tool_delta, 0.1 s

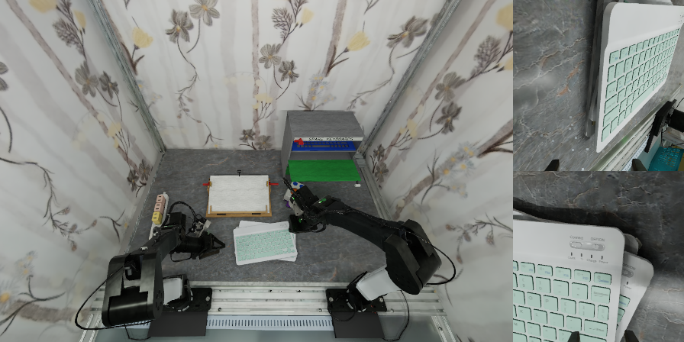R 166 805 346, -26 96 10, 95 24 21, 25. L -130 819 273, 80 60 11, 58 -80 15, 42. Camera 878, 1 78 63, 100 -2 0

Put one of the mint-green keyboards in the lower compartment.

R487508508498489502499 L502511509490504504501
